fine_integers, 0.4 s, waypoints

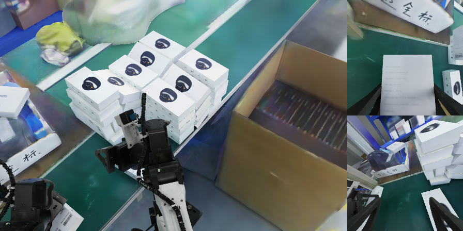R 231 -267 183, 92 13 -37, -4 -91 -41, 94. L 284 -47 93, 54 -29 -79, 4 -93 36, 79. Camera -203 -6 912, 40 -48 -78, -77 -63 -1
23117,-26671,18346,-23323,3705,-15235,9352,28356,-4735,9343,26799,1976,7727,7871

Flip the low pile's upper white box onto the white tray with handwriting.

21829,-29588,13850,-27678,1062,-14221,9358,28517,-2637,5276,29406,2012,9551,6772
